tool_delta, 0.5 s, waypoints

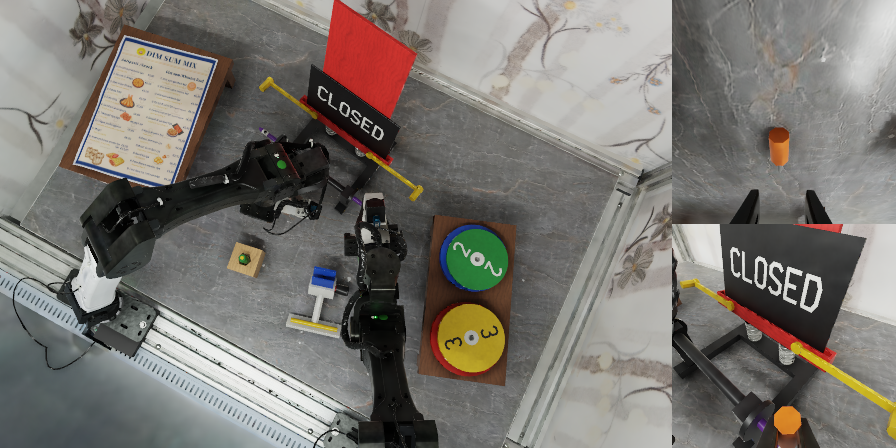R 56 883 195, -5 35 94, 100 -1 5, 13. L -164 968 229, -29 95 9, -29 0 -96, 29. Camera 1022, -1 98 18, 100 1 0

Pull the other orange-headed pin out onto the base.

R495502489502488494487 L490497493502506490501
